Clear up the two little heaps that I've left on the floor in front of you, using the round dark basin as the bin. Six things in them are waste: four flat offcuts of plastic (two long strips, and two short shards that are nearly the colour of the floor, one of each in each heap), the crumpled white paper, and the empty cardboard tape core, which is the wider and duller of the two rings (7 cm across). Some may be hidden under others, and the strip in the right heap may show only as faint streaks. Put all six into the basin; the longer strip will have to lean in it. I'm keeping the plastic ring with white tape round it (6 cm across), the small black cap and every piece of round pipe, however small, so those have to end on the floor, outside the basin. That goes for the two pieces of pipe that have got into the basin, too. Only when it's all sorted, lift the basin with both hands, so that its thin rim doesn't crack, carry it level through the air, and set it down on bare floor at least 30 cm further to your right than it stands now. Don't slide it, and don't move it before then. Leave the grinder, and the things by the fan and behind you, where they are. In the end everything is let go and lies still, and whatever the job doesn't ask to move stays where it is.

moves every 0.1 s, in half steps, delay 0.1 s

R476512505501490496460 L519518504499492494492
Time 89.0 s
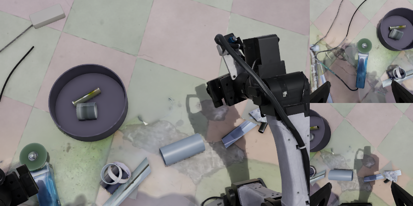C571 R541689329479587544591501541092 L416687269476586545589502545092

R455526511501478491460 L537536510498484486492
R435538517503468490473 L552548513499474482495
R430546521502466487490 L552546510501466481500
R429546520503464485495 L553546509501462481500
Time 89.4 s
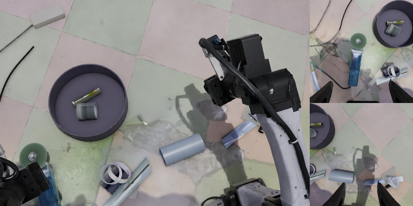C571 R534693330476588542586499552046 L423695271481589541587496548084

R430546518503462485500 L551546508501458481500
R430544518505462486500 L553546509500456480500
R428544517505462486500 L550548509499456482500
R428544517505460486500 L549548511500454483500
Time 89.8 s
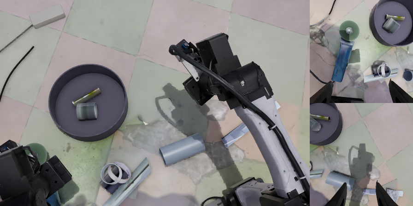C571 R521700333474589538574493567043 L433704273486592535578489561083

R428546517505460486500 L549548511500454483500
R428548517505460486500 L550548509499454484500
R427548516507458488500 L549550511497454483500
R427546516507458488500 L551552512497454483500
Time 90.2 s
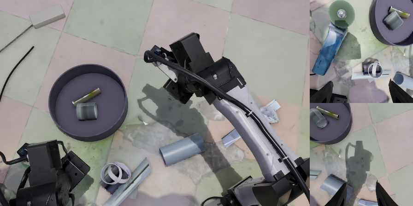C571 R509707337471589535558487581043 L443713275488595530565484574083

R427546516507458488500 L551558515495454484500
R424544516508458489500 L551558515492456484500
R421538519510456490500 L551558515492456484500
R420530521512456494500 L551560515493454485500
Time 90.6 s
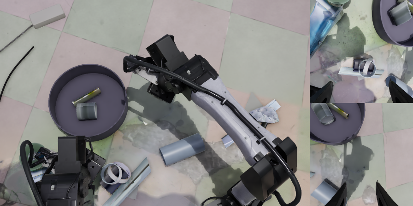C571 R498717339471591529539483590043 L453723278492597524549483585083

R416524523514456495500 L552560513493454485500
R415522522514456498500 L551562512491456486500
R412522522514454498500 L551564512491456486500
R411524520511454498500 L540554507492462487500
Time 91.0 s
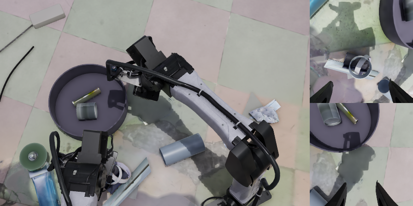C571 R487724342470592527519478596043 L462732280495598519531484594083

R410524518511454498500 L526544502493470490500
R408524517512454501500 L514524501498480493500
R407524519513454502500 L510514500498488496500
R407524519512452501500 L507508498500494497500
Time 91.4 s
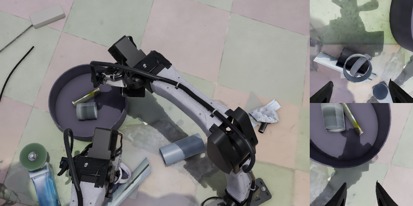C571 R475731345468592524498474597043 L465738281496599515518486597083

R407526516512452501500 L506506499
R409528513512452501500 L506506499
R417526509510456503500 L504504501
R434516506508464503500 L504504501
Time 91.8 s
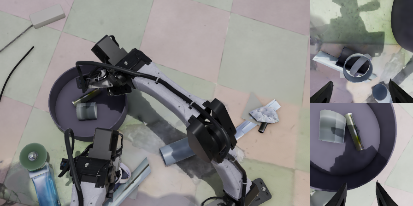C571 R463738349466592521477470593043 L466739281496599515516485598083

R443512503508468503500
R449510502506472505500
R453512500505474504500
R457514498503478502500
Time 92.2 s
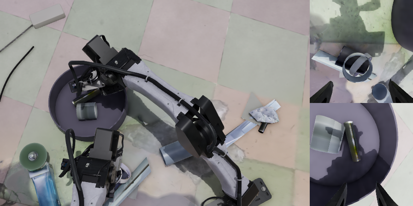C571 R456741351463591520465467588043 L466739281497599515515485598083

R461512496502480504500
R468506494500484503500
R470506493500484503500
R472506494502484504500
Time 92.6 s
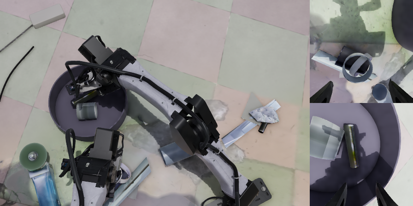C571 R452744352463591518459466585043 L466739281497599515515485598083

R473510493502484504500
R473512493502486504500
R473508493501488506500
R476504492499490504500
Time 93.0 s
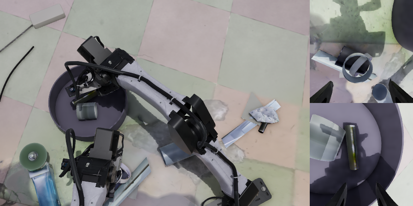C571 R452746352463591518455466582043 L466739281497599515515485598083

R478502494499492504500
R479500495498492506500
R480498493498494506500
R480496493498494506500
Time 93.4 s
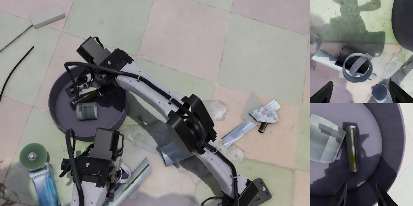C571 R451747352462591517454466582043 L466739281497599515515485598083

R485498494499494504500
R489500495
R494500498
hold
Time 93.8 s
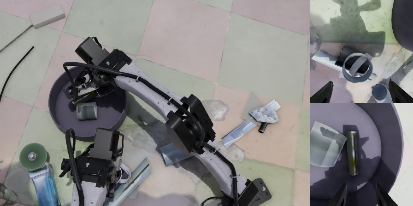C571 R449746351460590515452465581043 L466739281497599515515485598083

hold
hold
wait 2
R499524502500500497500 L500520500492500501500
R497544500498500496500 L500538497485500504500
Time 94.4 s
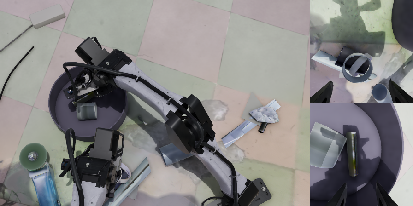C571 R448747351460590515452465581043 L466740281497599515515486598083

R501560498496500492500 L501546498482500504500
R505564494494500488500 L498538499485500504500
R508550493494500491500 L497522500492498501500
R508540496496500492500 L497512500496498502500
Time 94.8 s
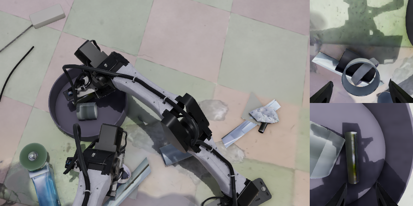C571 R447754351461591514451467581043 L466747281495600505516496599083

R507530498498500493500 L496506502497498500500
R507530498498500493500 L497506500
R506532499499500494500 L497506500497498500500
R504526498 L496506502
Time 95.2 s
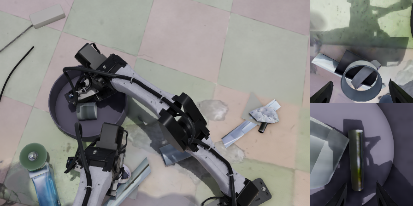C571 R447758351463592512450469581043 L466748280495600503516498599083

R507524498499500494500 L498506503497498500500
R510532493496500492500 L497506500
R512534494497500490500 L497504500
R512526494496500492500
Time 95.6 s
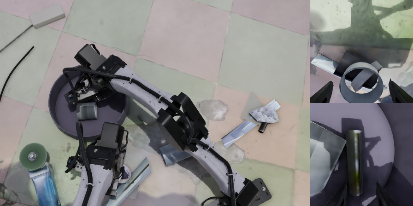C571 R447760352462592512450469581043 L466750280495600501516499599083

R511516495498500493500
R510508497
R508506496
R508506496
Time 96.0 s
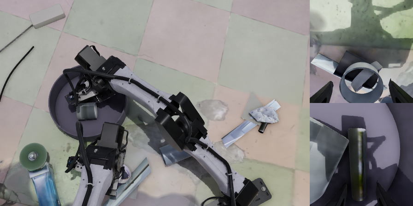C571 R447762351464592511450470581043 L466750280495600501516499599083

R507504498
R506504499
R504504501
R503502500
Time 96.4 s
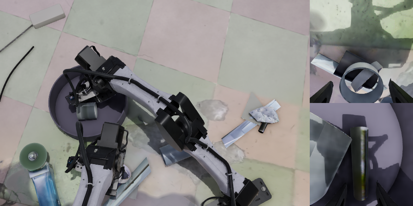C571 R448762351465593511449471581043 L466750280495600501516499599083

hold
hold
hold
hold
R500500500500500500462 L500500500499500502460
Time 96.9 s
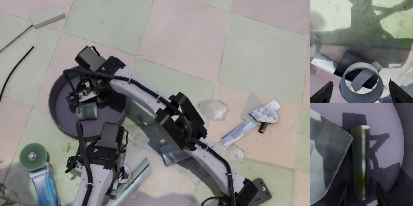C571 R448762351465593511449471581043 L466750280495600501516499599083

R500500500500500500462 L500500500499500502460
R500500500500500500484 L499498502500500500477
R500500500500500500483 L499498502500500500480
R500500500500500500483 L500498503500502500480
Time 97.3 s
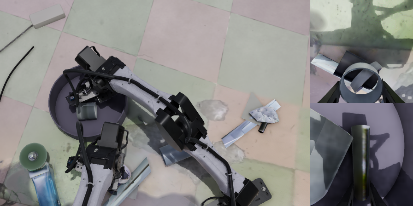C571 R448762351466593511449471581023 L466750280495600501516500599059

L500498503500502500480
L500498503
L500498503
L499498504
L500498503
L502498504
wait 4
R500472500502500504490 L492474504513500499490
R499444502505500506490 L487448508521500498490
R502418501507506508490 L461456513525500503490
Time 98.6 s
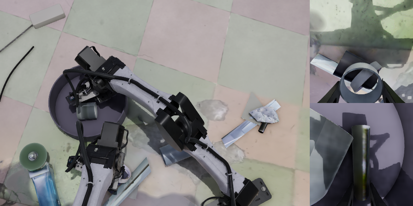C571 R448762351466593511449472581023 L466749281495600502516499599059

R502388504506510509490 L436472520527498510490
R509364509507518510490 L420506518515498523490
R510346517509524511490 L416532503501498533490
R533360519507528510490 L418550497495498538490
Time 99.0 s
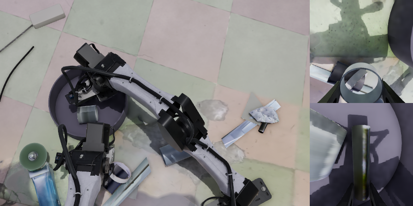C571 R451755350469595510451475584023 L458745287491598516515485598059

R550376524507532510490 L418564497491496540490
R572406523504534508490 L429576488483498530490
R594430524502536504490 L439580485476500520490
R604456527500536503490 L460570481477500511490
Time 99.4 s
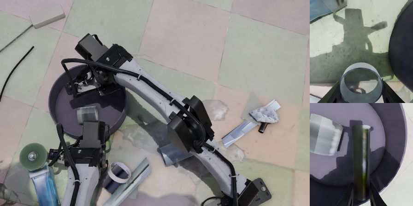C571 R456742350470594515461474588023 L448754290476596514515490598059

R603468525502536504490 L475556480481502506490
R601474521503534502490 L487530483489502505490
R600472519503534502490 L490516483492500504490
R599472517503534502490 L491510486496500505490
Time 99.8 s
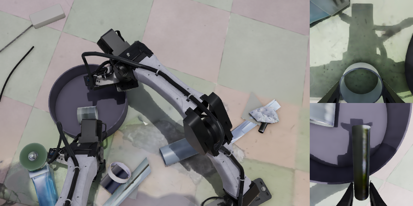C571 R472742353475595518475476594023 L445762289475597506516498599059

R600472519505534504490 L491508486
R600474519505534504490 L491508486
R600476519505534504490 L490508483495498504490
R599478517505534504490 L492506484
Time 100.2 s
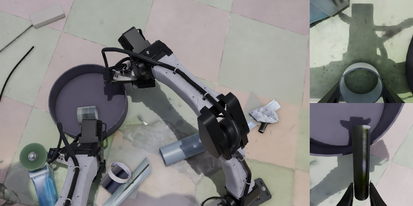C571 R486743356479596521489477597023 L445762289474596506517499599059

R600480516505534504490 L494504488
R600480516506532502490 L496504492
R600480516508532503490 L498502496
R599482513508532503490
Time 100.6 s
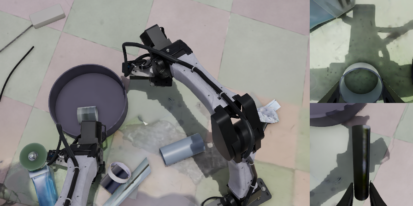C571 R501744358483596523503477597023 L444763288473596504516500599059

R601482511508534503490
R601484511508534503490
R599484513508534503490
R598486512509532501490
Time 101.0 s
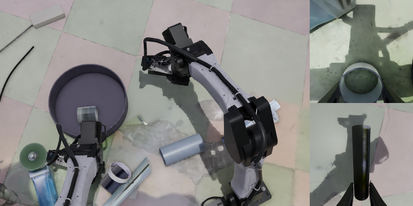C571 R516745360488596526518476596023 L444763288473596504516500599059

R599486510509532501490
R599488507509532501490
R599486507509532501490
R599486507509532501490
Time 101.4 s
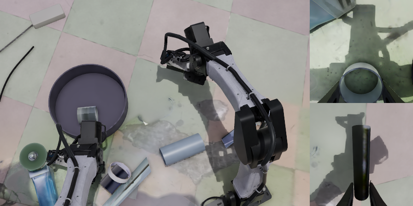C571 R530746363492596529531475592023 L444763288473596504516500599059

R599488507510532503490
R599488507510532503490
R598488505510532503490
R597488506512530501490
